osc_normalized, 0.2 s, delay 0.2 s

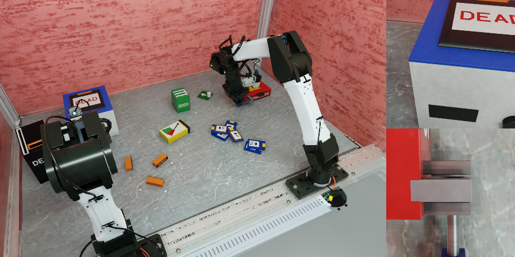R 427 -278 29, 1 -30 -95, -100 -5 0, 12. L 392 326 123, 96 7 -28, 8 -100 1, 94. Camera -322 261 701, 68 -30 -67, -41 -91 -1

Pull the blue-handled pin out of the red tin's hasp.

[-0.005, 0.029, -0.011, 0.005, 0.002, 0.000, 1.00, 0.000, 0.000, 0.000, 0.000, 0.000, 0.000, -1.00]
